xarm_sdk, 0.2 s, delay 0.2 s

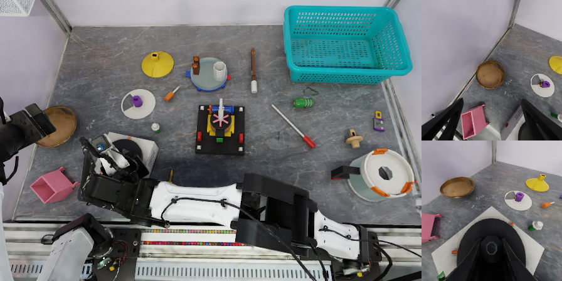R 211 263 84, 74 46 -50, 53 -85 1, 30. L 242 443 205, 61 37 -70, 53 -85 0, 95. Camera 5 -2 693, 38 3 -92, 1 -100 -3
right.set_servo_cartesian([210.9, 262.7, 84.3, 178.7, -60.0, 33.4])
right.set_gripper_position(268)
left.set_servo_cartesian([242.0, 442.8, 205.5, -180.0, -45.4, 31.7])
left.set_gripper_position(850)

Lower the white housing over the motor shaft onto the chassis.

right.set_servo_cartesian([210.7, 261.7, 120.9, 179.1, -59.9, 33.1])
right.set_gripper_position(0)
left.set_servo_cartesian([242.1, 442.9, 205.6, -180.0, -45.5, 31.7])
